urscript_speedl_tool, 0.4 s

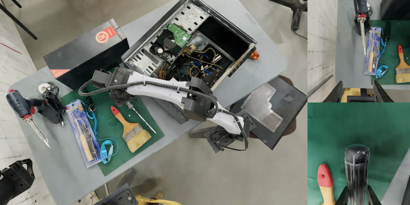R -131 753 173, -12 99 -1, 73 10 68, 28. L -358 483 -78, -26 88 39, 84 1 53, 45. Camera 796, 0 98 20, 100 0 0

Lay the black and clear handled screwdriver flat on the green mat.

speedl(in_tool([0.001, 0.000, -0.001, 0.00, 0.01, 0.00]), a=5) # right
rq_move(255) # right
speedl(in_tool([0.000, 0.000, 0.000, 0.00, 0.00, 0.00]), a=5) # left
rq_move(127) # left
